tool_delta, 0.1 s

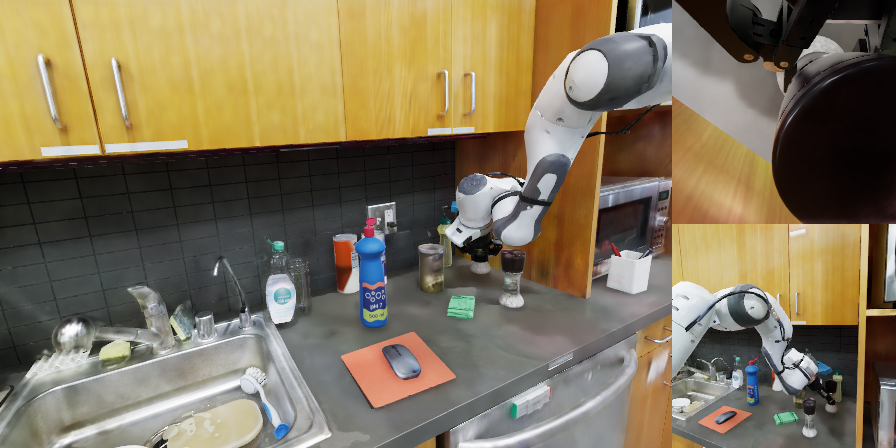R 442 362 1008, 31 77 55, -88 2 47, 39. Camera 441, -2 21 98, 100 8 0

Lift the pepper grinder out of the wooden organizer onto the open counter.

R507516430503501506462
